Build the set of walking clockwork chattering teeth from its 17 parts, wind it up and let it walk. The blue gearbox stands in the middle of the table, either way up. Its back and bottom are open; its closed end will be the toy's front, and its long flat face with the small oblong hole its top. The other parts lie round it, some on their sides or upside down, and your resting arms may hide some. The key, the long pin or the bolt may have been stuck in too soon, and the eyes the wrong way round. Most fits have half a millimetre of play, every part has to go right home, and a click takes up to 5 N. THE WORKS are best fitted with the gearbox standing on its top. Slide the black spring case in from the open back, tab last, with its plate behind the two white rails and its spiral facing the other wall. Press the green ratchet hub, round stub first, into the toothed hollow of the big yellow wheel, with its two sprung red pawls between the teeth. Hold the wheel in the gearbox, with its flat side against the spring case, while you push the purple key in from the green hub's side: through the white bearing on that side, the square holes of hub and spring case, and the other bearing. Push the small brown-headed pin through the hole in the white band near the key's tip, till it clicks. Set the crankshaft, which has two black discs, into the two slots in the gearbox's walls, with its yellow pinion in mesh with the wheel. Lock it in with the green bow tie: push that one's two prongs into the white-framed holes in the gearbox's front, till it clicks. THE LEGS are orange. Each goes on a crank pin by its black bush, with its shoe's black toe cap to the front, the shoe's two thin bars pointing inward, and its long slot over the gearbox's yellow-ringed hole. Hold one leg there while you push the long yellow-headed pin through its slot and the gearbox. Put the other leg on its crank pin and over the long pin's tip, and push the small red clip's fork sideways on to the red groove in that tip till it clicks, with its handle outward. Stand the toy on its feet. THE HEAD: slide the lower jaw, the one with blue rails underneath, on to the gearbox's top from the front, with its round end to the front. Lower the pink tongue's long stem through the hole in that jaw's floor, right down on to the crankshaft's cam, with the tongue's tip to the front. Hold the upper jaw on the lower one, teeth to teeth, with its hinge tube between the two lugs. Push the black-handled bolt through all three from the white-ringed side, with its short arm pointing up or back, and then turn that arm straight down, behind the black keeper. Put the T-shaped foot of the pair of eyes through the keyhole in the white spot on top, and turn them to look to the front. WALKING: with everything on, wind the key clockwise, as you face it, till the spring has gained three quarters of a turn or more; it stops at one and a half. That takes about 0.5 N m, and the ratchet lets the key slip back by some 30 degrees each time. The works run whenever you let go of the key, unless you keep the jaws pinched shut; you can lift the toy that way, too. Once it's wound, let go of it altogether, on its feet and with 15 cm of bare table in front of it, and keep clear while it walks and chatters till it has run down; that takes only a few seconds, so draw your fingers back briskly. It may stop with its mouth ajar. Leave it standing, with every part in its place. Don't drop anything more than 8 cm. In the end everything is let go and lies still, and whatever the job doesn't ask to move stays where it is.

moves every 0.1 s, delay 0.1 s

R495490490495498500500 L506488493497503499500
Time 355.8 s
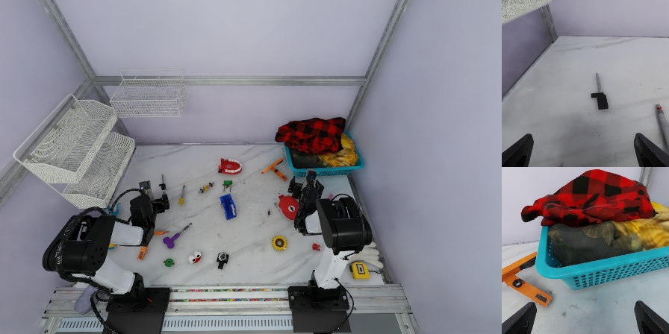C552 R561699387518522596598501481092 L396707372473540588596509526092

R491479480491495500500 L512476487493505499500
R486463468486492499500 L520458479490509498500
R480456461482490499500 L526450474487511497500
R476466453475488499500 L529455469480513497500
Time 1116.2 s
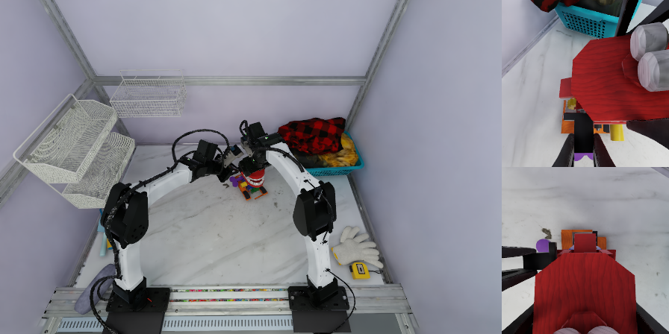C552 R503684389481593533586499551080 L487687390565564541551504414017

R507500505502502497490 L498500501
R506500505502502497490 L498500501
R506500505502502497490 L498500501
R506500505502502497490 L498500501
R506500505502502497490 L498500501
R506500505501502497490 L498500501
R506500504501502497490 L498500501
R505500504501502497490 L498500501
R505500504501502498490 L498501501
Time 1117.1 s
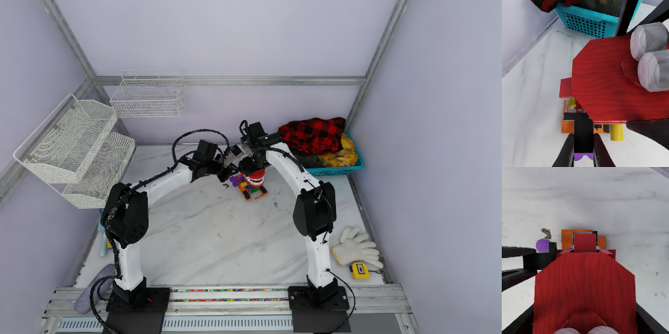C552 R503684389482593533586499551080 L487687390565564541551504414017

R505500504 L498501501
R505501504 L498502500
R504501503 L498502500
R504502503 L497502500
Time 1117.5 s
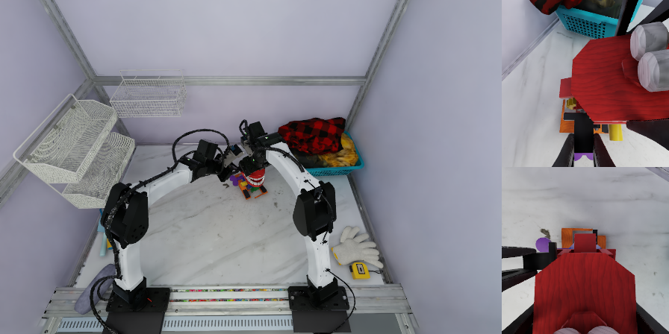C552 R503684389482592534586498551080 L488687390565563542551505414017

R503502503 L497503499
R503503503 L497503499
R503503503 L497503499
R497503499499499501490 L501499500500500500490
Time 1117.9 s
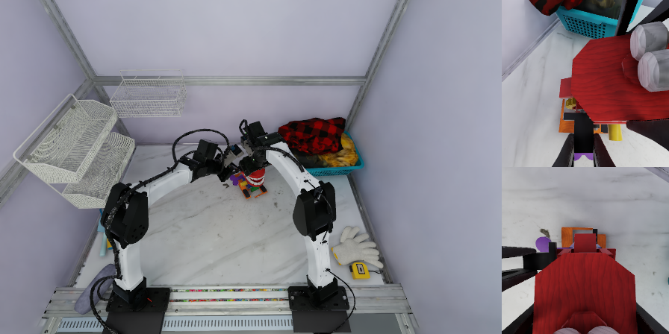C552 R503683389483592534586498551080 L488686390565563542551505414017

R497503499
R497503499
R497503499
R497503499
R497503499
R497503499
R497503499
R497503499
R497503499
R497503499
R498503499
R498502499
R498502499
R498502499
R498502499
R498502498
R499502498
R499502498
R499502498
R499502498
R499501498
R502501500500501499490 L501499499501501500490
R504501501 L502499499502501501490
R507501503501503498490 L502499499503501502490
R510500504501504497490 L502499500504501502490
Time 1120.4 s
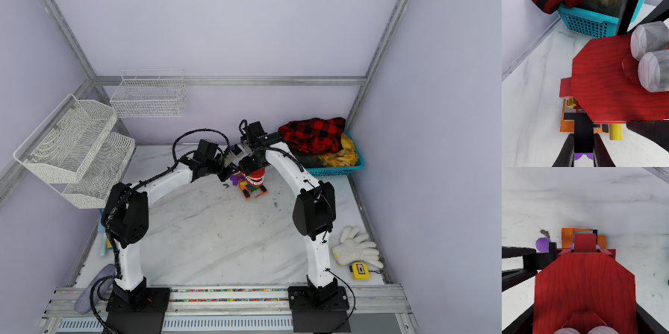C552 R503684389482592534586498552080 L487687391564564542551505414017

R511500505501504497490 L502499500504500503490
R511500505501504497490 L502499500504500502490
R511500504501504497490 L502499500503500502490
R511500504501504497490 L502499500
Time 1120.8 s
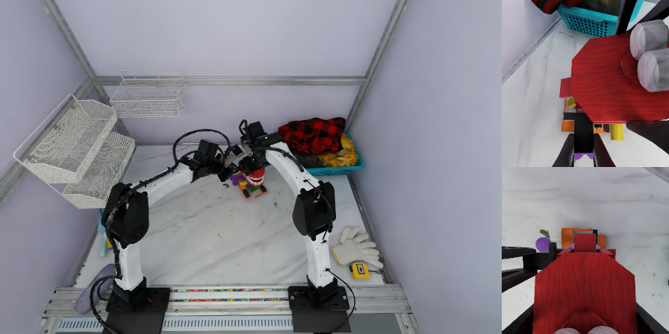C552 R503684389482592534586498551080 L487687391563564543551507414017

R511500504501504497490
R510500504501504497490
R510500504501504497490
R510500504501504497490
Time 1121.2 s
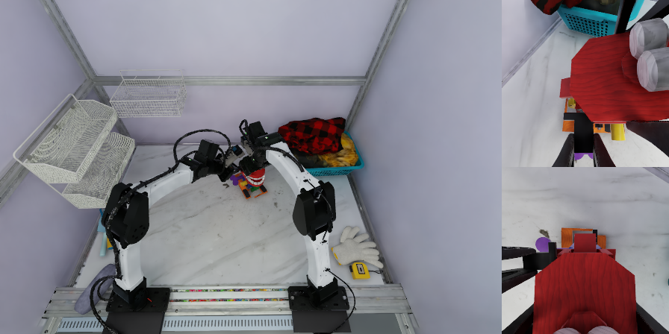C552 R503684389482592534586498551080 L488687391563564544551509414017

R510499504501504497490
R509499504501503497490
R509499504501503497490
R509500504501503497490
R509499504501503497490
R509499504501503497490
R509499504502503497490
R509499504502504497490
R509500504502504497490
R509500504502504497490 L500499499499499501490
R509500504502505496490
R509500504502505496490
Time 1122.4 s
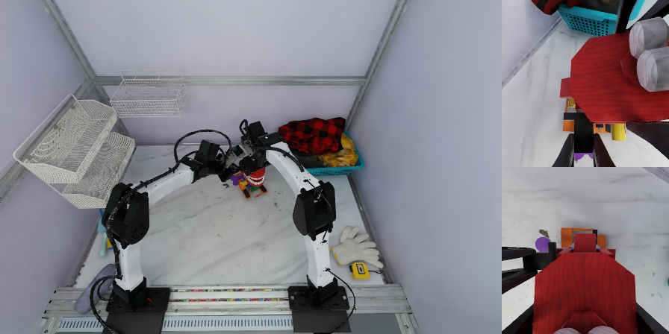C552 R504684390482592534586497551080 L488687391562564545551510414017

R509499504502505496490
R509499504502505496490
R509499504502505496490
R509499504502505496490
R509499504502505496490
R509499504502505496490
R509499504502505496490
R507498502502504497490 L498502500499499501490
R505497501502503498490 L497505500498499502490
R502496500501502499490 L496507500498498502490
R500495498501501499490 L494510501497498503490
R498493497501500500490 L493513501497498503490
R496492496501499501490 L492515501497498504490
R496492496 L492515501497498504490
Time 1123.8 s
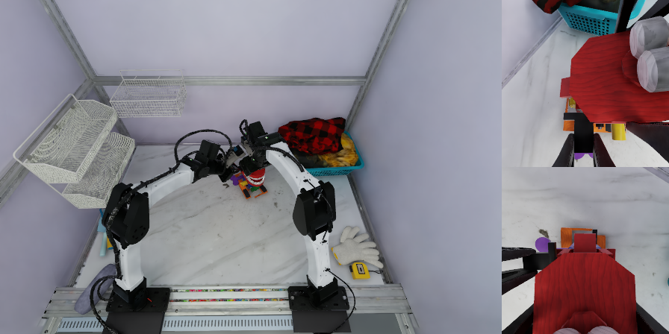C552 R503684390483592534586497551080 L488687391561565545551511415017

R494491495501498502490 L491518502496498504490
R492490494501497502490 L490521502496497505490
R492490494501497502490 L490521502496497505490
R490489492500496503490 L489523503496497506490
R487487491500495504490 L487526503495497506490
R487487491500495504490 L487526503495497506490
R488487491500495504490 L488526503495497506490
R488487491500496504490 L488526503495497506490
R488488492500496504490 L487526503495497506490
R488488491500496504490 L487526503495497506490
R489487492500496504490 L488526503495497506490
R490488492500496504490 L488525503495497506490
R490488492500496504490 L488525503495497506490
R490488493500496504490 L489524502496497506490
R491488493500496504490 L492524500496498505490
R491489493500496503490 L492523500496498505490
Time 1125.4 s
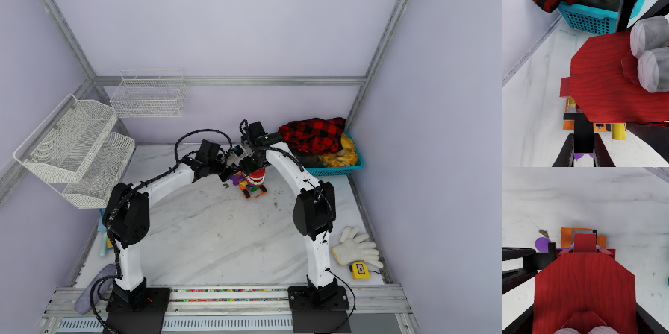C552 R504684389483592534586497551080 L488687391561566545551511415017

R492490494500497503490 L493521500496498504490
R492491494500497503490 L494519500497499504490
R492493495500497503490 L494518500497499504490
R492494496500497503490 L494516500497499503490
R493495496500497503490 L495515500498499503490
R493496496500498503490 L496513500498499503490
R493496496500498503490 L496513500498499503490
R493496496500498503490 L496513500498499502490
R493496496500498503490 L496513500498499502490
R493496496500498503490 L496513500498499502490
R493496496500498503490 L496513500498499503490
R493496496500498503490 L496513500498499503490
R494497497500498503490 L496513500498499503490
R494497497500498503490 L496513500498499502490
R494497497500498503490 L496513500498499502490
R494497497500498503490 L496513500498499502490
R495497497499498503490 L496513500498499502490
R495497497499498503490 L496513500498499503490
R495497497500498503490 L496513500498499503490
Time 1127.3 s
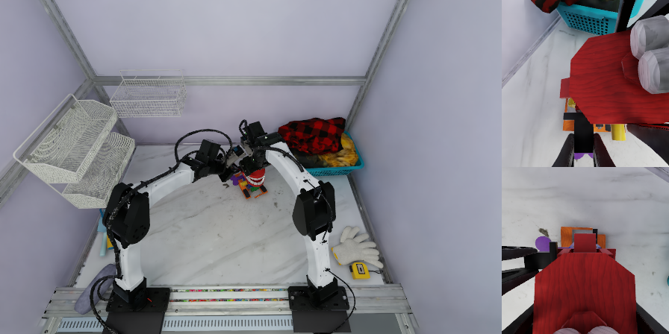C552 R503684389483593534586497551080 L488687391561566544550511414017

R496497498 L496513500498499502490
R497497498 L496513500498499502490
R497497498 L497513499498500502490
R497497498 L497512499498500502490
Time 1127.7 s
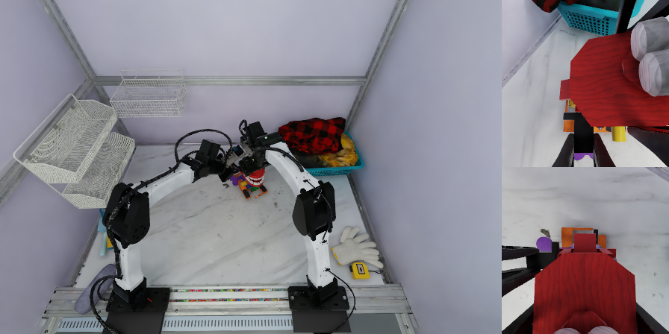C552 R503684389482593534586498552080 L488687391561566544551511414017

R497496497 L497513499498499502490
R500500500500500500490 L500500500500500500490
hold
R500500501 L500500499
R501500502 L499499499
R502500503 L499498498
R502500503 L498498498
R502500504 L498497497
R503500505 L497497497
R503500506 L497496496
R504500506 L497495496
R504500507 L496494495
R505499508 L496494495
R505500509 L495493494
R505500510 L495493494
R505500510 L495493494
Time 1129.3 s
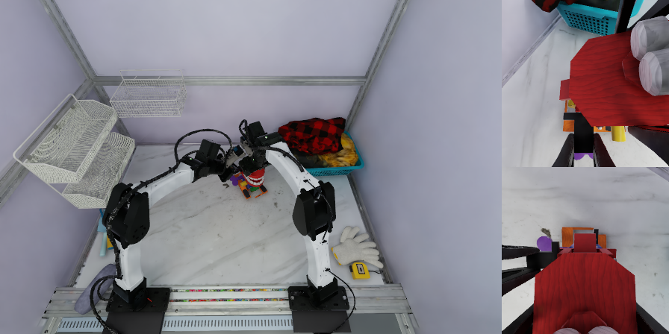C552 R503684389482593533585498552080 L488687391561566544550511414017

R505501511 L495494495
R505501512 L495494496
R505501512 L495494496
R505501512 L495494496
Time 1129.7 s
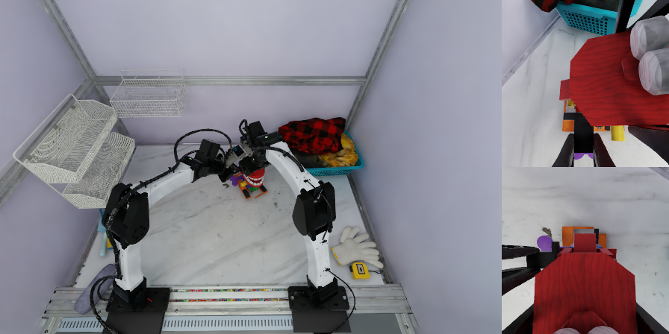C552 R503683389482593532585499552080 L488687390561566544550510414017

R505501511 L495494496
R505501510 L496494495
R506501509502502499490 L497494495
R507501509502502498490 L499495496
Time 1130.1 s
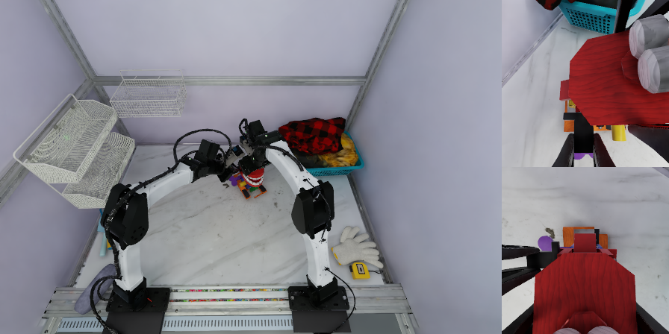C552 R502683389479593531584501554080 L487687390559567545552511415017

R507501508503503498490 L500495497
R508501508503503498490 L501496497
R508501508503503498490 L501496497
R507501508503503497490 L501496497
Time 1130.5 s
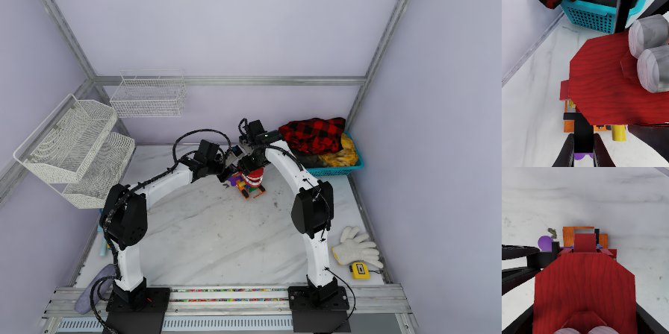C552 R501683389478593530584502555080 L486686390559567546552512416017

R507501508503503498490 L502496498
R507501508503503498490 L502496498
R507501507503503498490 L502497498
R507501507503503498490 L502496498
R507502507502503498490 L502497498
R507501506502503497490 L503497497
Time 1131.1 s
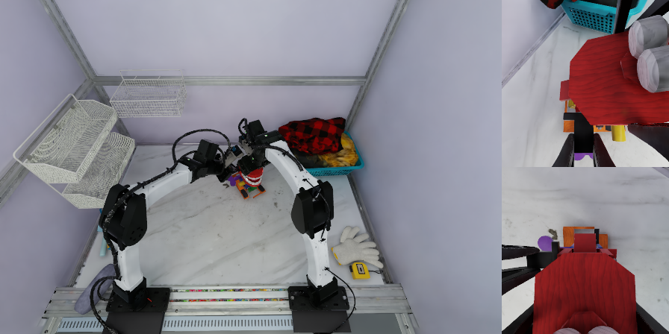C552 R501683389478593530583502555080 L485686390559567546553512416017

R508501506502503497490 L503497497
R508501506502503497490 L503497497
R508501506502503497490 L503497497
R508500505502503497490 L503497497
R508499505502503497490 L503497497
R500500500500500500490 L503497497
L503497497
R500500499 L503497497
R499500499 L503497497
R498500498 L503497497
R498500497 L503497497
R497500497 L503497497
R497500496 L503497497
R497500496 L503497497
R498500496 L504497498
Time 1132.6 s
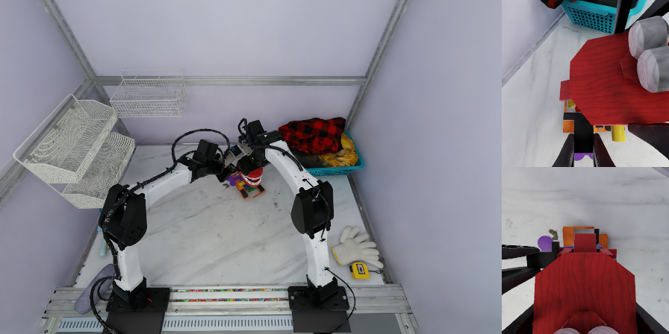C552 R501683389478593531583502555080 L485686390559567545552511416017

R498500496 L504497498
R498500497 L503497499
R499500496 L503497499
R500500496 L503497499
R500500496 L503497499
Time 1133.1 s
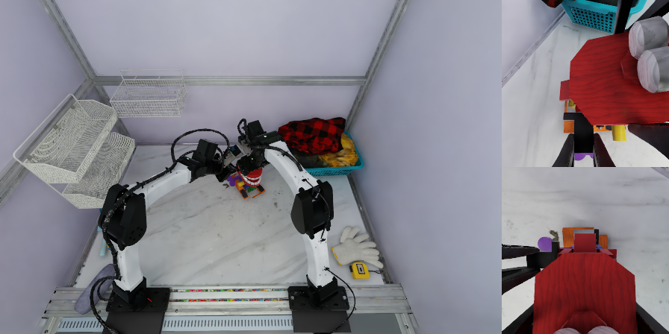C552 R500684389477592531583502555080 L485686390559567545552511415017

R500500497 L503497499
R500500498 L502497500
R499500498 L502497500
R500500498 L502498500
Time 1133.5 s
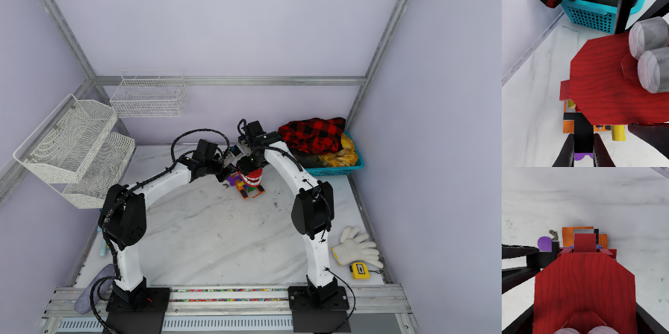C552 R500684389478592531584501555080 L485686390559567545552511415017

R500501498 L502499501
R501503498 L503500501
R501504499 L503501501
R501505499 L503503502
R501505499 L503502502
R501505499 L503502502
R501505499 L503502502
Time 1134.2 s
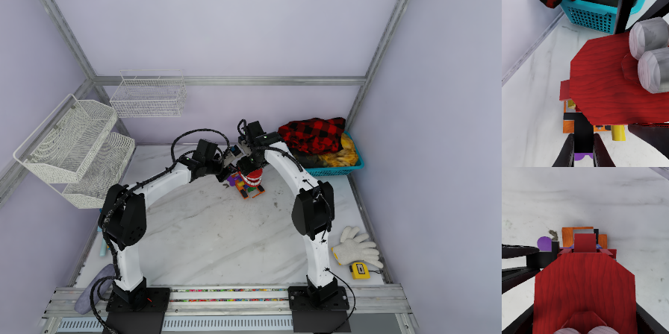C552 R500684389478592532584501555080 L485686390559567545552511415017

R501505499 L503502502
R501505499 L503502502
R501505499 L503502502
R501505499 L503502502
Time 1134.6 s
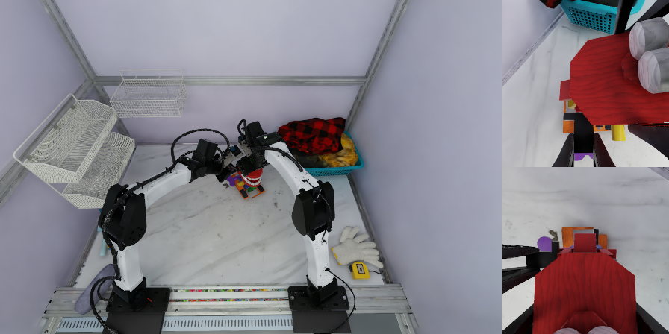C552 R500684389478592532584501555080 L485686390559567545552511415017

R501504499 L503502502
R501504499 L503502501
R501504499 L503502502
R501504499 L503502501
R500504499 L503502501
R500504499 L502502502
R500504499 L502501502
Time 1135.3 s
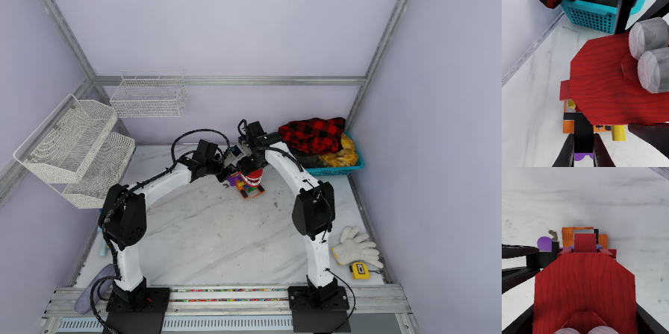C552 R501684389478592532584501555080 L485686390559567545552511415017

R500503499 L502502501
R499503499 L501501501
R499503499 L501501501
R499503499 L501501501
R499503499
R499503499
R499503499
R499503499
R499503499
R499503499
R499503499
R499503499499500500514
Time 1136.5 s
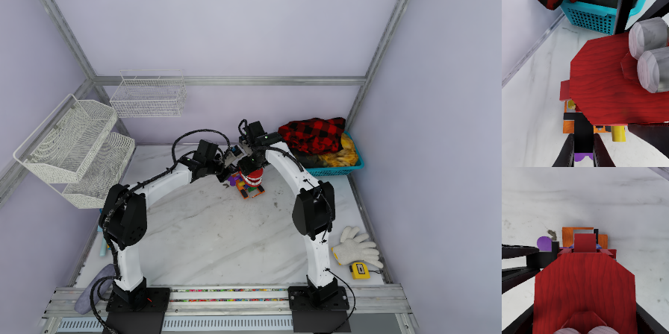C552 R501684389478592532584501555080 L486686390560566545552512415017

R499502499499500500511
R499502499499500500510
R500502497 L498501502
R501500496 L494502503
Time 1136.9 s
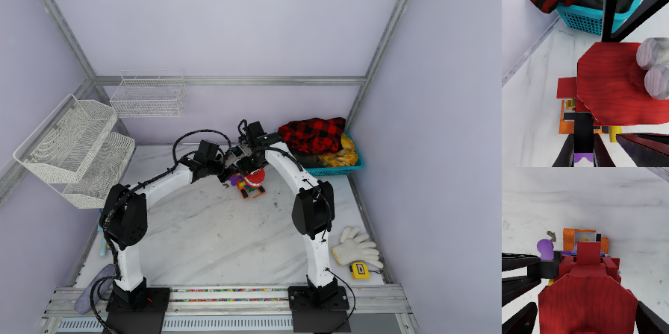C552 R501685390478592532583501555090 L487686389562565544550511414017

R501499496 L494502504
R501499497 L494502504
R501499497 L494502503
R501499497 L494502503
R501499497 L494502503
R500499498 L495502503
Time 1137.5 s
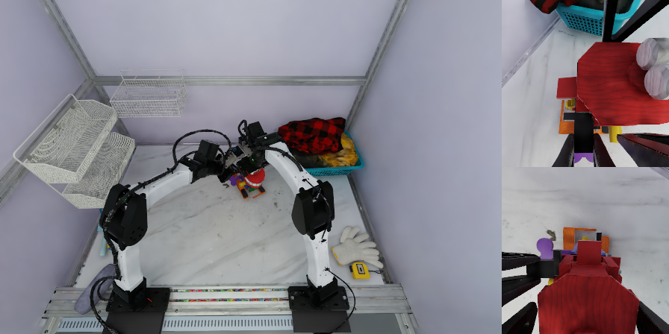C552 R501685389478592532583501555090 L487686389562565544550511414017

R500498499 L496502502
R500498499 L497501502
R500498500 L498501501
R499498500
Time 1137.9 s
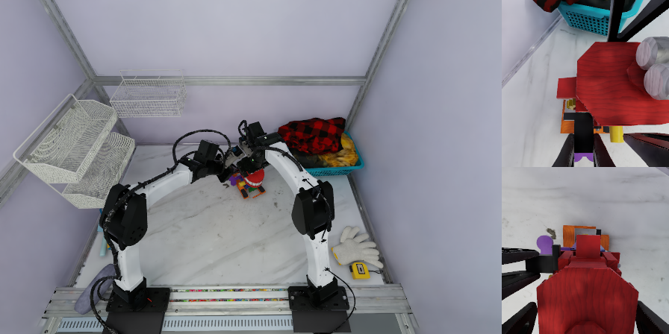C552 R501685389479593531584501555090 L487686390561566545551511415017

R499498500
R499498500
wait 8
R502492498
R504484495
R505478492
R506474489
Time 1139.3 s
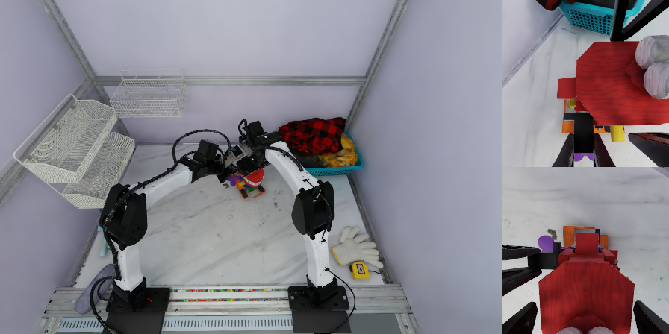C552 R501683389478592531584501555090 L486687390560566545551512415017

R508472487
R509470487
R507477489
R506486492
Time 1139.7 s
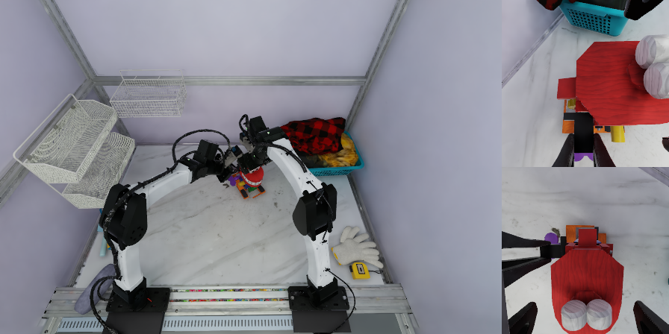C552 R502676387478592532584501555090 L486687390560566545551511415017

R505494493
R504497495
R503496497
R503496497
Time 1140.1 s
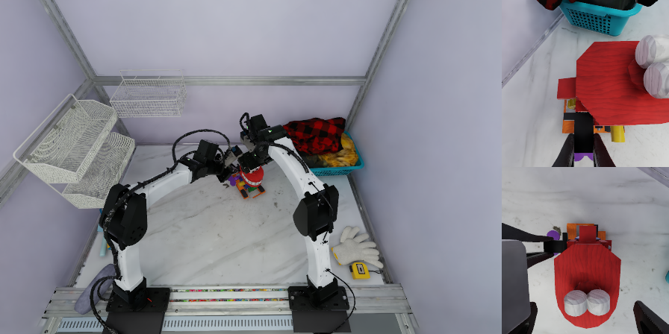C552 R503675386478592531584502555090 L486687390560566545551511415017

R502496498
R501496498
R501497499
hold
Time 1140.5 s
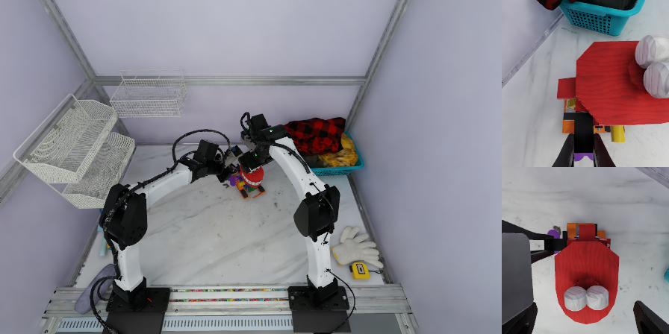C552 R503673385478592532584501554090 L486687390560566545551511415017

hold
R500502500
R500502500
R500502500
R500502500
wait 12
L500500500493500496490
L500500500487500492490
L501501499481501488490
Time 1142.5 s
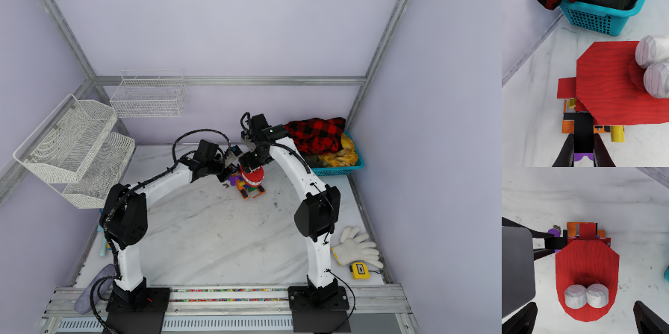C552 R503673385478592531584501555090 L486687390560566544552509415017

L502501497477501486490
L503500495475502485490
L504500493474502484490
L503500492473501484490
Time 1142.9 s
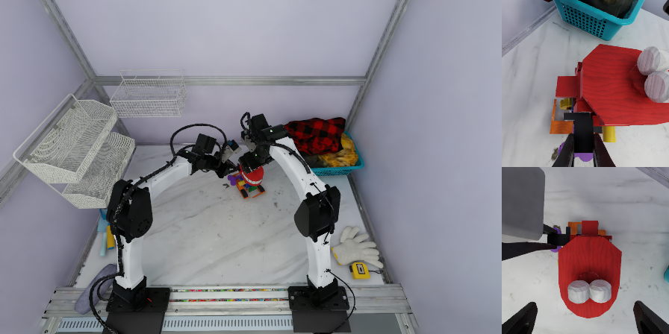C552 R503673385478592531584501555090 L486687392568566531552487415017

L504500491473501484490
L504500491472502484490
L503500491472502483490
L502501491472502483490
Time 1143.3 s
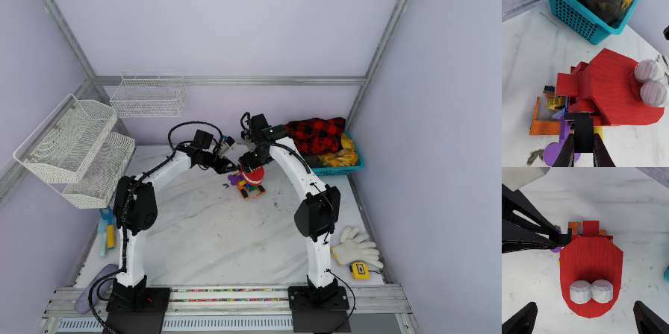C552 R503673385478592531584501555090 L486687392577562516548460422017

L502501491472502483490
L502501491472502484490
L502500491471502484490
L502500491471502484490
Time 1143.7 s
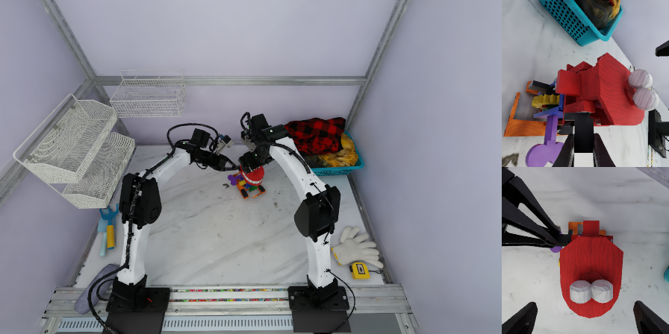C552 R503673385478592531584501555090 L486687392586551503541436435017

L502501491471502484490
L502501491471502484490
L502501491471503484490
L502501491471503483490
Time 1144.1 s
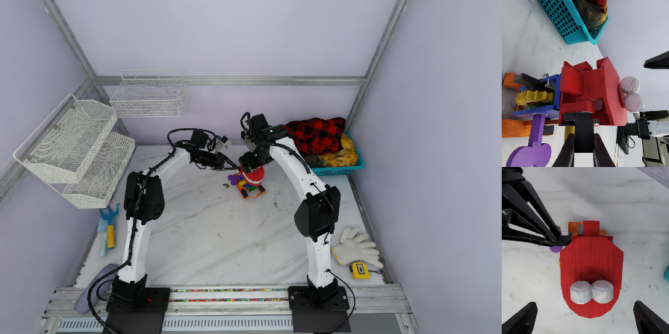C552 R503673385478592531584501555090 L486687392592538493530417453017

L502501491471503483490
L502501491471503484490
L501501491472503484490
L501501492479503487490
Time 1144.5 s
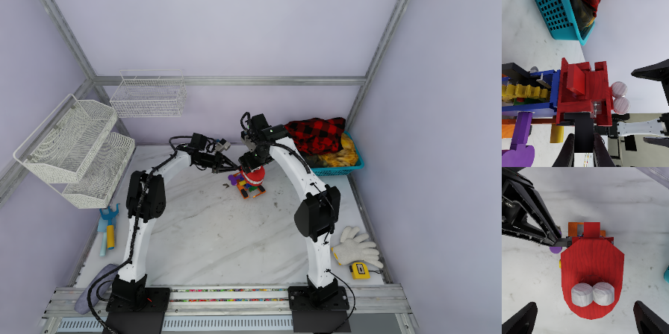C552 R503673385478592531584501555090 L487687392597522486518405475017

L500501492486503492490
L502500492491503497490
L503500492494503498490
L503500492496503498490
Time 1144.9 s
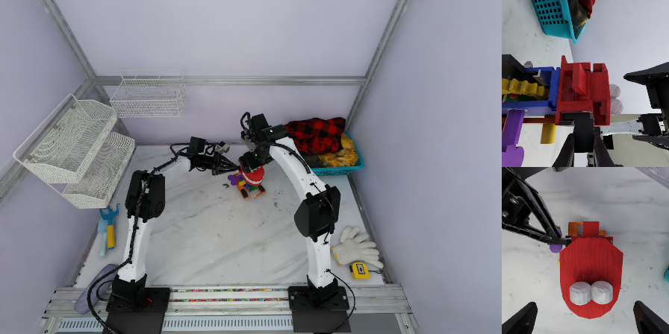C552 R503673385478592531584501555090 L486687392598512484510401487017

L502501492497503498490
L502501492498503498490
L501501493498502499490
L501501494
